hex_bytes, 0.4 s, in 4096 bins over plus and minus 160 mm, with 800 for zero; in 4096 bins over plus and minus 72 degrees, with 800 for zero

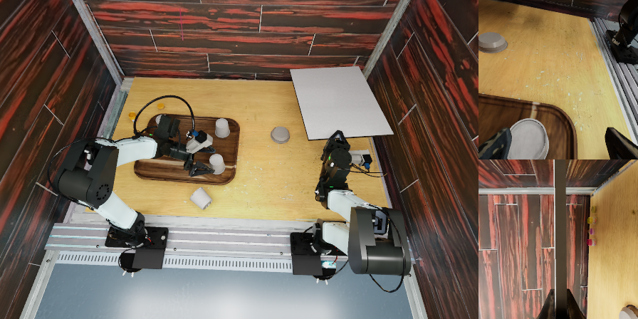R 346 695 506, 35 5 93, 0 100 -5, 9. L -87 771 444, 91 42 -6, 1 -16 -99, 88. Camera 886, 1 86 50, 100 -1 0

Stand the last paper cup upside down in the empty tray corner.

800800800800800800FFF79DB0E632763397A9C078
